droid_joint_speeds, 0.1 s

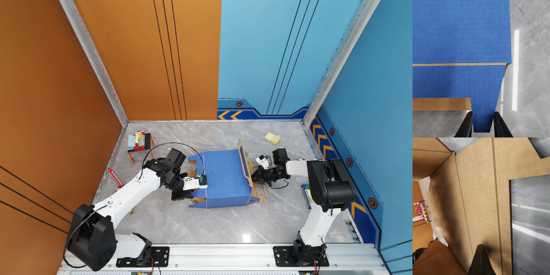R joints 4 107 52 -18 -48 19, 328 -158 14, 13 75 -64, -7 -64 -76, 0. L joints -28 77 57 -55 24 57, 207 120 118, 2 -47 -88, -100 -3 0, 25. Camera -135 49 875, 65 1 -76, 0 -100 -1

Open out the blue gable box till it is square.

[-0.02, 0.01, 0.02, -0.03, 0.00, -0.03, 1.00, 0.00, 0.00, 0.00, 0.00, 0.00, 0.00, 0.84]
